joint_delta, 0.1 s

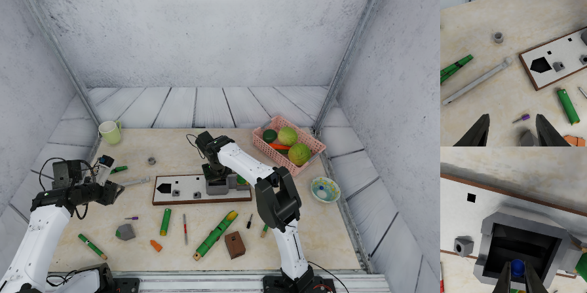R joints 36 121 104 -63 4 18, 373 -52 101, 19 4 -98, 29 -96 2, 15. L joints 12 60 51 -44 21 26, 285 299 190, 62 -25 -74, -37 -93 0, 53. Camera -127 -64 881, 65 0 -76, -1 -100 0

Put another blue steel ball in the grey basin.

R498502483530494494485 L500500500500500500499
